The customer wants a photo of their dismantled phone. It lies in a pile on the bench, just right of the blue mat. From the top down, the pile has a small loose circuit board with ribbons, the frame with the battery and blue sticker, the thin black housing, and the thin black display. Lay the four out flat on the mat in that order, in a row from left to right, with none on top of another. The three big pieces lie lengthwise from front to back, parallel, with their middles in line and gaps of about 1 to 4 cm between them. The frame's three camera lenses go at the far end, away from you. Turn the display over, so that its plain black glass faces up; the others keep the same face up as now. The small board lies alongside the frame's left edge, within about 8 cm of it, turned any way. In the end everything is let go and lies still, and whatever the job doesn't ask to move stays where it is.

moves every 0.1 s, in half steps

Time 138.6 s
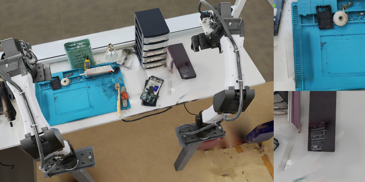C559 R567702427489588546597499525092 L396702388490588546598501519092

R485500491504484498500
R469500482510468495500
R449520481509442489500
R437532484509420485500
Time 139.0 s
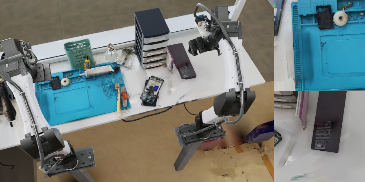C559 R562705425484588544592496540092 L396702388490588546598501519092

R429562493501406482500
R424580501497398482500
R422582499499392482500
R423578495501390482500
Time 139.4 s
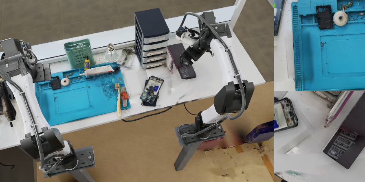C559 R553717424475591532567492574092 L396702388490588546598501519092

R423568489503390484500
R423564489505390486500
R425566491505390486500
R427568489505392486500
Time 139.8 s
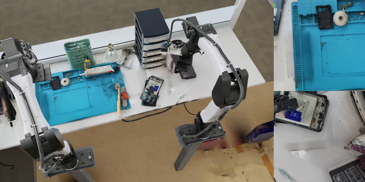C559 R540730422470595513510490599092 L396702388490588546598501519092

R424558497509392487500
R422550503511392487500
R424552503511392487500
R426552507511392487500
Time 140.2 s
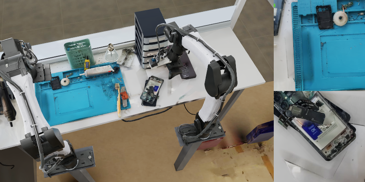C559 R528741420475597496457493590092 L396702388490588546598501519092

R430554507511396487500
R434558506511398487500
R452574497507414489500
R467588492503430490500
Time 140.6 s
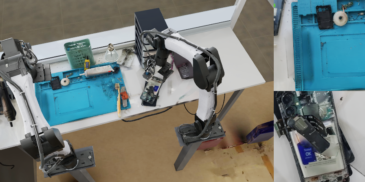C559 R518753419485598487420495560092 L396702388490588546598501519092

R487578493501454492500
R499568492499472492500
R506542502500488496500
R512524505
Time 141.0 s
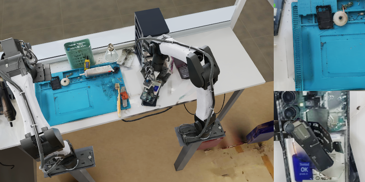C559 R517762418489598485412497548092 L396702388490588546598501519092

R508514505
R506510506
R506510506
R506510506
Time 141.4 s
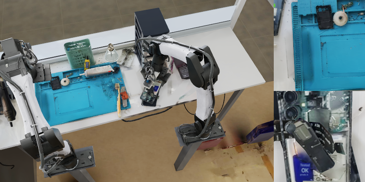C559 R517762418489598485412497547092 L396702388490588546598501519092

R506510506
R506510506
R504510504
R504508504
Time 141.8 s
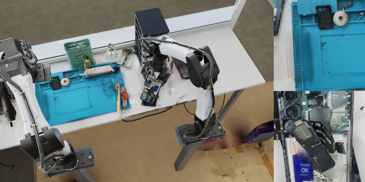C559 R518763418490598485411498546092 L396702388490588546598501519092

R504506502
R502504502
R502502502
R502502502
R502502502
R502502502
R502502502
R502502502
R502502502
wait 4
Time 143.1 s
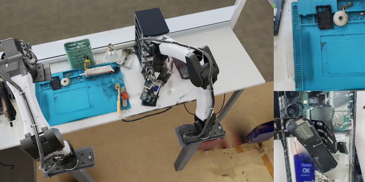C559 R518763418490598485411498546092 L396702388490588546598501519092

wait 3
R500522506
R501544510
R502556506
R504558502
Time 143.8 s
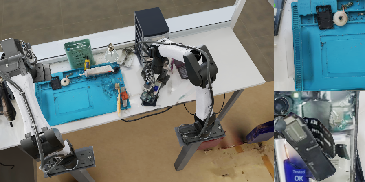C559 R518768420489599487411497546092 L396702388490588546598501519092

R504540500496502496500
R504526500
R504524498494502496500
R506524496494502496500
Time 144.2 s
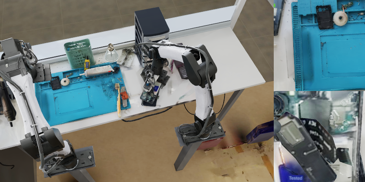C559 R518771420489599487411496546092 L396702388490588546598501519092

R506524496494502496500
R506524496494502496500
R506522496494502496500
R506522496494502496500
R506522496494502496500
R506522496494502496500
R508530493492502495500
R507536491489502493500
R507534491489502493500
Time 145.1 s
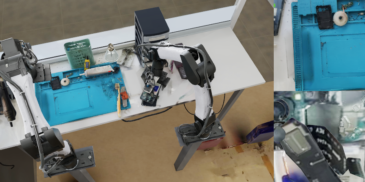C559 R518774419491598484411499546092 L396702388490588546598501519092

R500500500500500500500
R500500500
R502500498
R502498498
R502496496
R502496494
R504494494
R503492492
R503492490
R503490490
R503488490
R503486488
R501486490
R499480492502500502495
R498474494504500502495
R500474496506500502493
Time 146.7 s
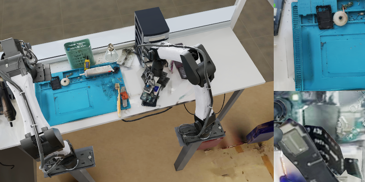C559 R518774418490598484411499546088 L396702388490588546598501519092

R500476496506500502493
R500476496506500502493
R498474500506500502493
R498474500506500502493
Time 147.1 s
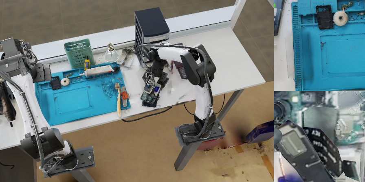C559 R518774418490598483411499546077 L396702388490588546598501519092

R498474500506500502493
R498474500506500502493
R498474502508500501495
R498474502508500501495
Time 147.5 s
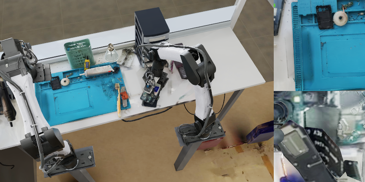C559 R518774418490598483411499546075 L396702388490588546598501519092

R498474502506500502506
R498474500506500502500
R498474502506500502500
R498474502508500501500
R498474502508500501500
R498474500506500502500
R500474500506500502500
R498474502506500502500
R498474502508500501500
R498474502508500501500
R498474502506500502500
R500474500506500502500
R498474502508500501500
R498474502508500501500
R498474500506500502500
R500474500506500502500
R498474502506500502500
R498474502508500501500
R498474502508500501500
R498474502506500502500
R500474500506500502500
R498474502508500501500
R498474502508500501500
R498474500506500502500
R498462498508500503490
R496448498513500507490
R496434498517500511490
